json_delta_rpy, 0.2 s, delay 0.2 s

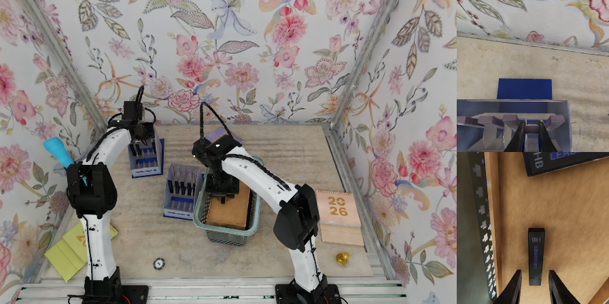R 266 -39 166, -1 1 -100, -5 -100 -1, 28. L 593 296 135, 64 8 -77, 14 -99 1, 13. Camera -123 -61 884, 63 0 -78, 0 -100 -1

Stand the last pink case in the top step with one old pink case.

{"right": {"grip": 0.28}, "left": {"rotation": {"roll": 0.0, "pitch": -0.1, "yaw": 0.2}, "grip": 0.10}}
